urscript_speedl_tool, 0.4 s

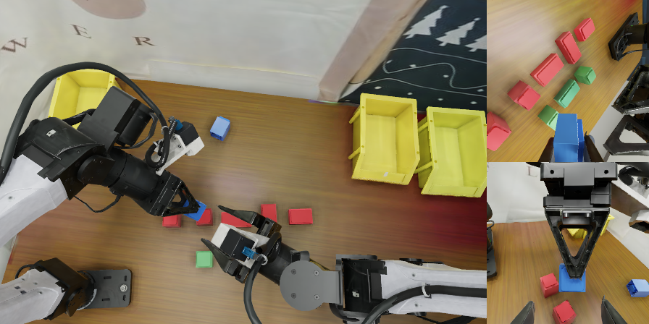R -36 567 51, -83 26 50, 48 -14 87, 54. L -87 578 89, 64 73 -24, 61 -67 -43, 22. Camera 728, 1 96 27, 100 -1 0

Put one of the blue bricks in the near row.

speedl(in_tool([0.001, 0.000, -0.001, 0.00, 0.00, 0.00]), a=5) # right
rq_move(106) # right
speedl(in_tool([0.000, 0.000, 0.000, 0.00, 0.00, -0.01]), a=5) # left
rq_move(255) # left
